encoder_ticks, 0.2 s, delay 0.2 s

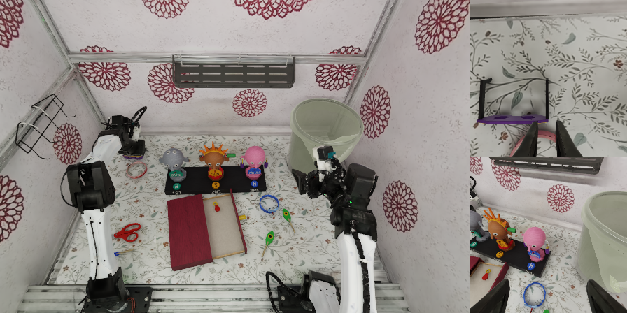R joints -16 50 52 -27 -37 -14, 299 -285 308, 87 37 -33, 39 -92 0, 79. L joints 8 140 121 -42 5 9, 585 367 65, 50 -3 -87, -6 -100 0, 18. Camera -134 -58 887, 64 -1 -77, -1 -100 1
1865,2621,2637,1746,1632,1888,79,2136,3638,3420,1570,2104,2155,18

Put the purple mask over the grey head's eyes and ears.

1865,2620,2637,1746,1632,1888,79,2133,3700,3475,1578,2102,2152,17
